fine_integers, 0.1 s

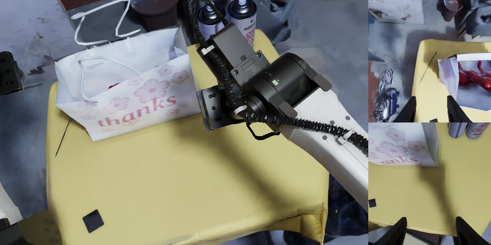R 331 -67 257, 44 19 -88, 12 -98 -15, 64. L 464 312 306, 55 0 -84, 5 -100 3, 39. Camera 9 -10 861, 45 3 -89, -19 -97 -12
33133,-6691,25653,-28811,-1217,-6935,6412,46432,31168,30647,29964,908,8885,3946

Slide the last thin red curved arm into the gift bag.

33162,-6679,25681,-28799,-1215,-6958,6418,46093,30317,28512,29948,430,7639,3966
